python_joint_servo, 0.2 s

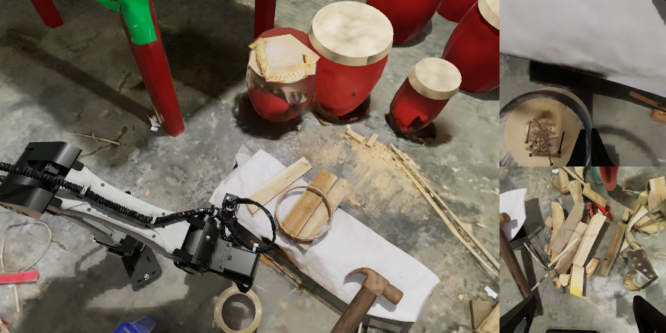R joints -13 76 98 -83 -7 -12, 274 -352 312, 48 2 -87, 2 -100 -1, 94. L joints -48 82 44 -51 -21 -88, 190 187 53, 29 22 -93, 64 -77 1, 5. Camera 154 5 797, 23 38 -89, 85 -52 -1
right.servo_j([-0.227, 1.331, 1.705, -1.454, -0.124, -0.212])
right.gripper.move(0.094)
left.servo_j([-0.842, 1.430, 0.773, -0.895, -0.370, -1.537])
left.gripper.move(0.005)

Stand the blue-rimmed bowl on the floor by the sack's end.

left.servo_j([-0.827, 1.451, 0.734, -0.837, -0.361, -1.521])
left.gripper.move(0.000)
